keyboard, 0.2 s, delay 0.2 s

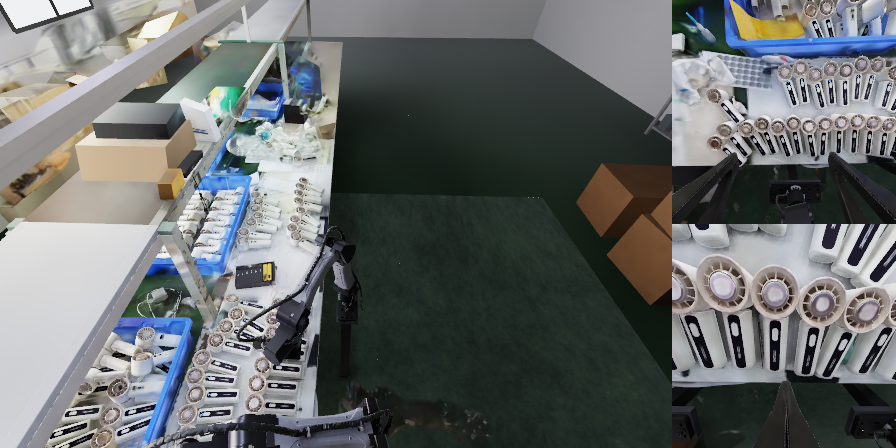R -154 1026 473, -18 98 4, -2 -4 100, 0. L -250 825 132, -45 89 3, 4 -1 100, 93. Camera 1137, 0 68 73, 100 0 0

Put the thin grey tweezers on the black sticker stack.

R> f15 s4
